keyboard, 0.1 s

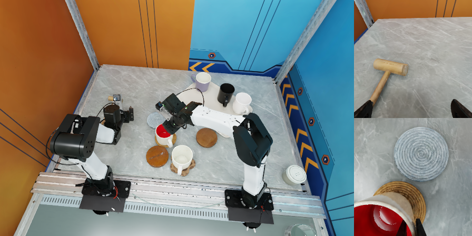R -18 789 483, -34 89 30, 66 0 75, 11. L -267 801 595, -7 40 92, 100 7 5, 93. Camera 867, 2 83 56, 100 -3 0

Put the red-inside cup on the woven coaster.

R> x11
